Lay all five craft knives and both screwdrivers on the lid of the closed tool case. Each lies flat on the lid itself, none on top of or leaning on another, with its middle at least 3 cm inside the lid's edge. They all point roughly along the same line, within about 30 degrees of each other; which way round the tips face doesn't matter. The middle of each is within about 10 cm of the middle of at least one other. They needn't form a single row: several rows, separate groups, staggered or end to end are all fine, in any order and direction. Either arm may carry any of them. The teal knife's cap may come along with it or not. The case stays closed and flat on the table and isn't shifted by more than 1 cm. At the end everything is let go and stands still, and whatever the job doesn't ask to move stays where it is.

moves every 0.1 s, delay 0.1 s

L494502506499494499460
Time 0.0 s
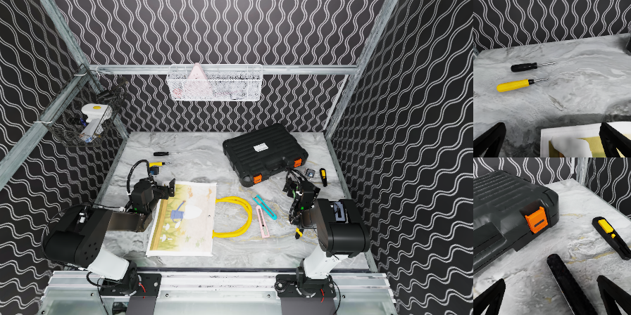C552 R570705379523541588595509471093 L417698379506534594599508491092

L489505512497489497460
L486506519495476494467
L485504523493466491487
L485503524493456487493
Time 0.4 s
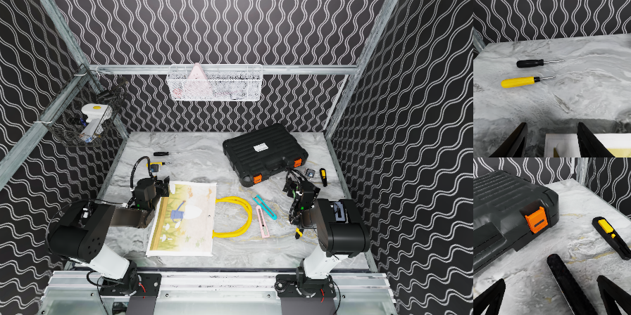C552 R570705379523541588595509471093 L416700384493538592600504505042

L478506521492447484500
L473511517492442482500
L471515511492440482500
L471517506495440482500
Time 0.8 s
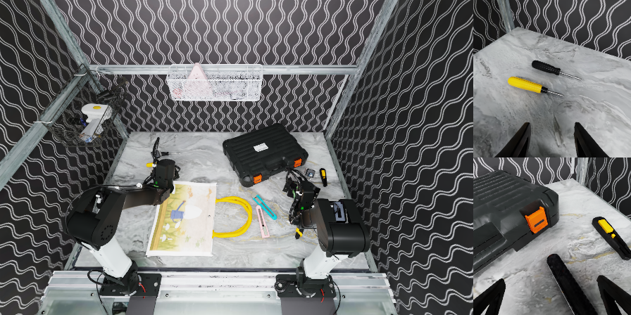C552 R570705379523541588595509471093 L416698396460547579585486551042

L472518502496440482500
L473519499498442482500
L475518497500443483500
L478520492499449484500
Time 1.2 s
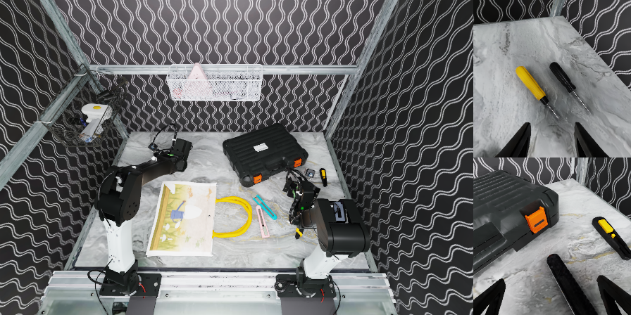C552 R570705379523541588595509471093 L415701407439559553543468584042

L478521489498453485500
L477517488496466492500
L479513490494478497500
L484509485492488501500
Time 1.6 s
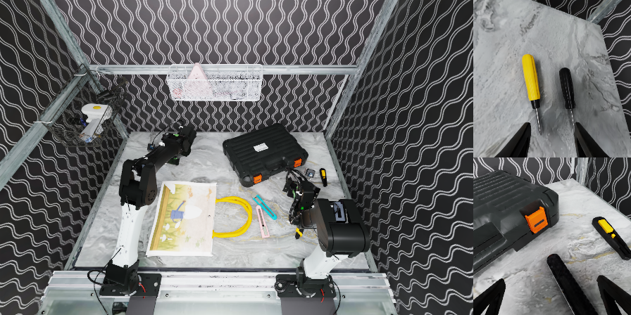C552 R570705379523541588595509471093 L412704412433566533505459591042

L488506485492493502500
L491505486493496503500
L493505489494497503500
L493506490494498503500
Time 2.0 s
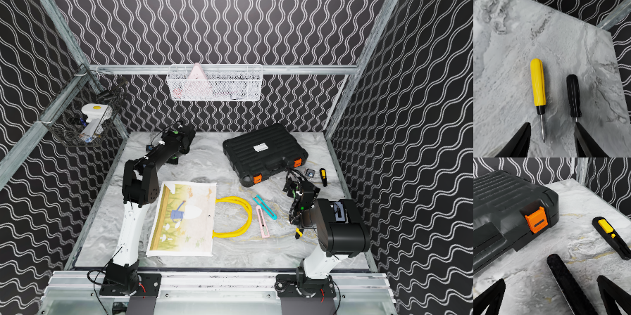C552 R570705379523541588595509471093 L411704411431567529501461592042

L493506491494498503500
L494505492495499502500
L495502495497499502500
L496499497
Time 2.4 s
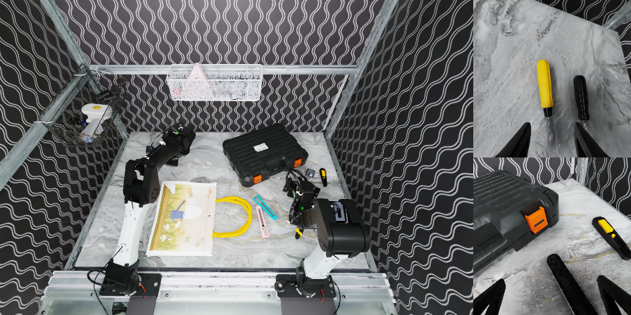C552 R570705379523541588595509471093 L410706409430567525500465594042

L497499498
hold
hold
hold
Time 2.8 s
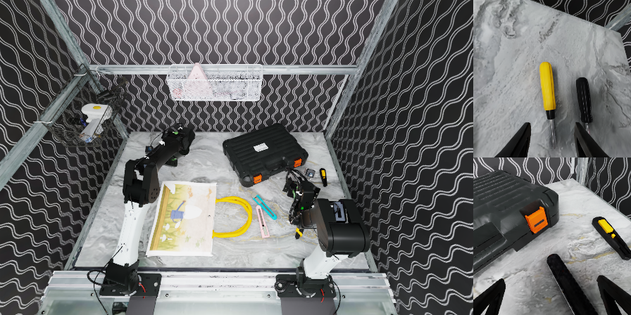C552 R570705379523541588595509471093 L409706409430567524500466594042

L495505501497502503500
L491511503493504505500
L482523505487505508500
L475533507482506510500
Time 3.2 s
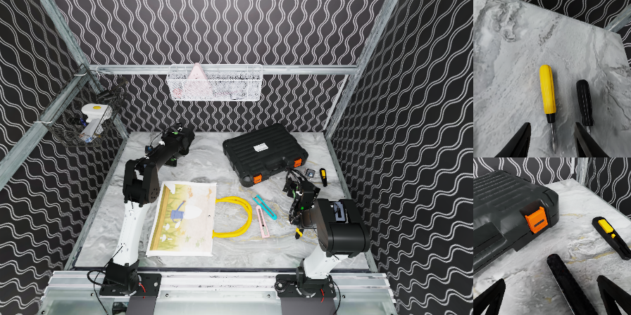C552 R570705379523541588595509471093 L407708409428565523502469595042

L474531506485504508500
L476524503489502506500
L484511503494501503500
L490504506
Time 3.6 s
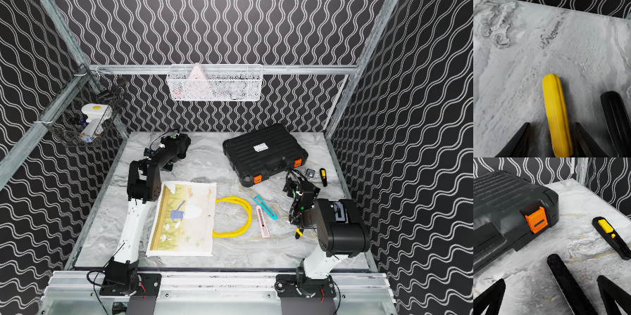C552 R570705379523541588595509471093 L398719410424563514504482598042

L496501505
L499501503
L501501503
L501501503
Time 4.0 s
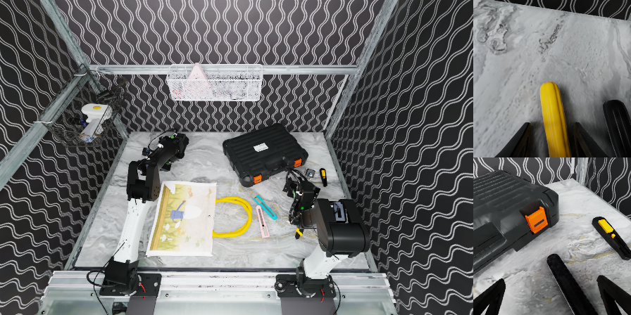C552 R570705379523541588595509471093 L397719410424563514504483598042

L501501503
L501501503
L501501502
hold
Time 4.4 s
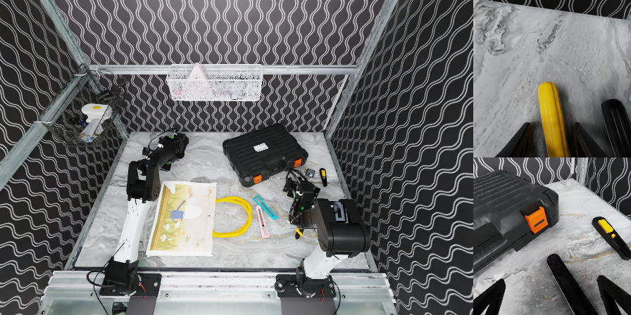C552 R570705379523541588595509471093 L397719411424563515506483598042

hold
hold
hold
hold
L501500500500499500460
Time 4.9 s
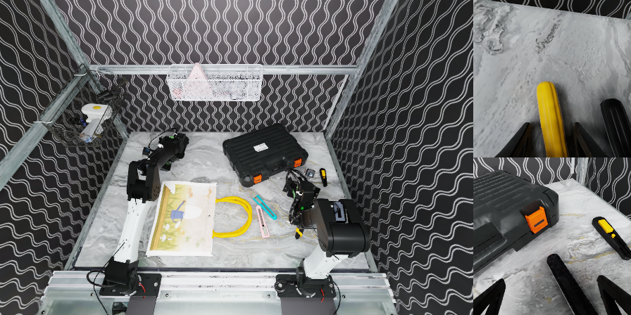C552 R570705379523541588595509471093 L397719411424563515506483598042

L501500500500499500460
L501500499500499500480
L500499497499499500480
L500499497499499500480
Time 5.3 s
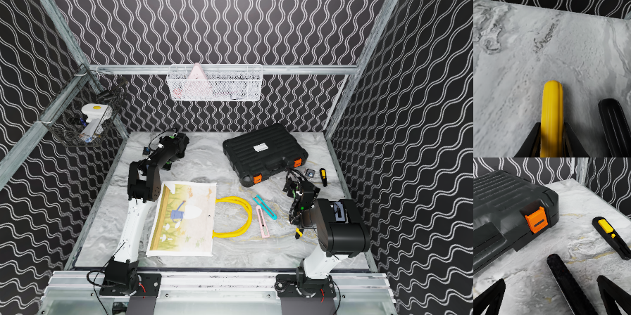C552 R570705379523541588595509471093 L397719411423562515506483598020

L503485497502500499490
L506470499505501499490
L518458498506504498490
L530447499508507497490
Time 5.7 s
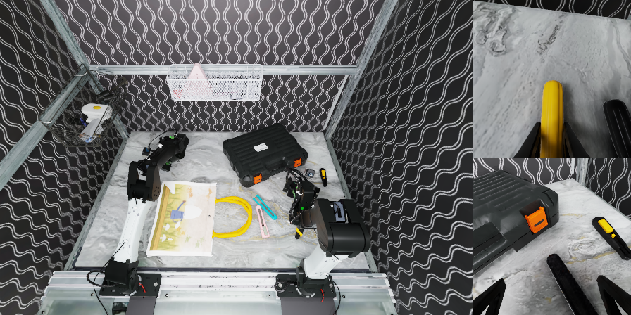C552 R570705379523541588595509471093 L397718410423562514506485599020

L556445504506518492490
L577451507503527488490
L586463509499536487490
L588472511496542486490
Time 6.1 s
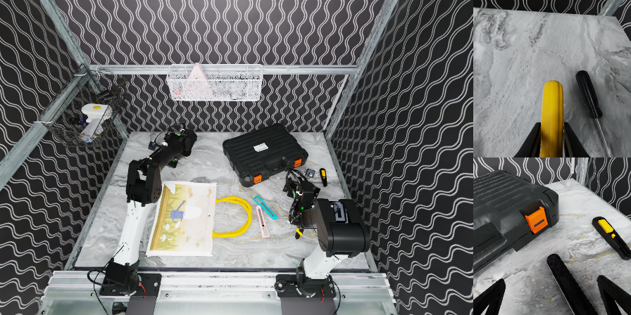C552 R570705379523541588595509471093 L416706410432566531526482595020

L585477512495546488490
L585475515497548489490
L586470517501550491490
L588466517503551492490
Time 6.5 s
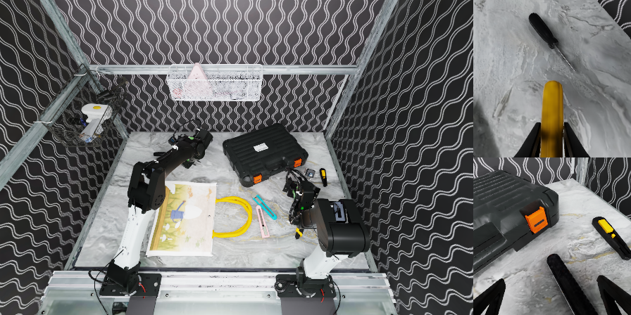C552 R570705379523541588595509471093 L440704409455575548563489577020

L591463517507553494490
L593462516509554495490
L593462515512554497490
L593459516515554497490
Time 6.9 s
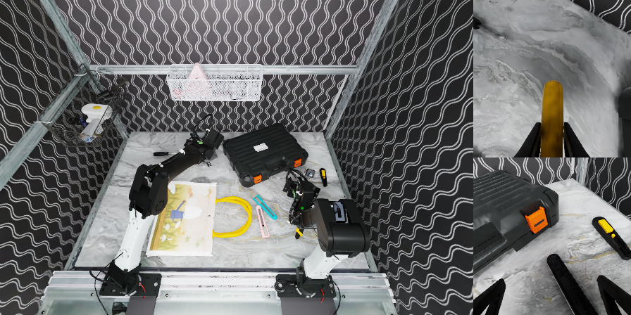C552 R570705379523541588595509471093 L463702411483577561592489539020

L595457516518549497490
L598457516521546496490
L591465518520535494490
L583477520517525492490
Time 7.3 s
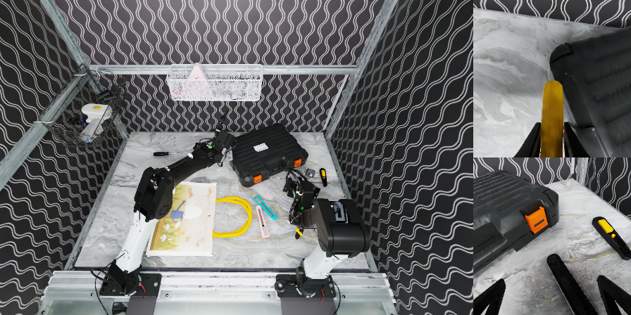C552 R570705379523541588595509471093 L488696414512570571599488496020

L555495519511513494490
L532505517507506495490
L517503513505503495490
L511500512505502495490
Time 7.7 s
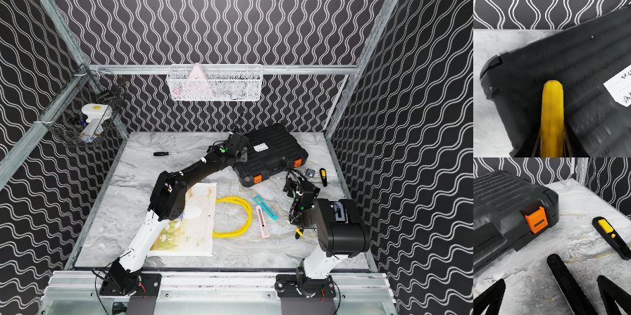C552 R570705379523541588595509471093 L501699417519566573598487487020

L509500510504502496490
L508499509503502496490
L507500507503502496490
L506499506502502497490
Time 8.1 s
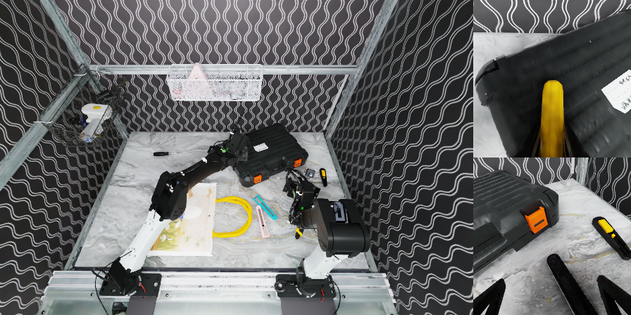C552 R570705379523541588595509471093 L501699418519564574598486487020

L506500505502502497490
L506500505502502497490
L506500505502502497490
L505500504502502497490
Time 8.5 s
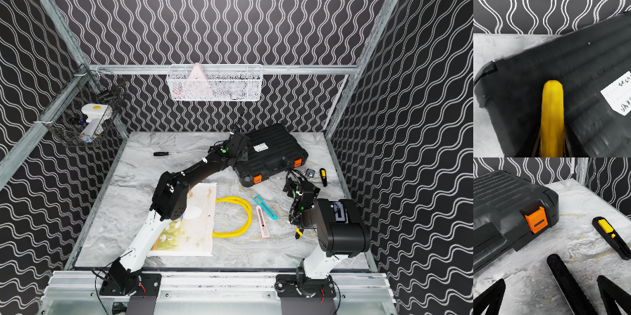C552 R570705379523541588595509471093 L502699419520564575598486487020

L504500503501502498490
L503500502
L502500501
hold
